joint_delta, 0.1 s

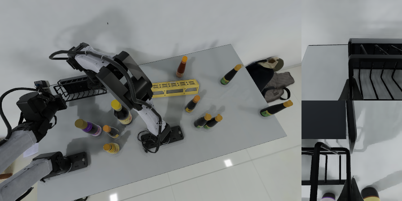R joints 35 114 90 -68 0 37, 301 -18 80, -3 -2 -100, -3 -100 2, 3. L joints -7 65 19 10 -4 -3, 316 204 90, 81 -3 -58, -3 -100 0, 3. Camera -66 -165 715, 36 -9 -93, -26 -97 -1

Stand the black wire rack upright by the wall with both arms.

R496480515500517485497 L484514592337477471497
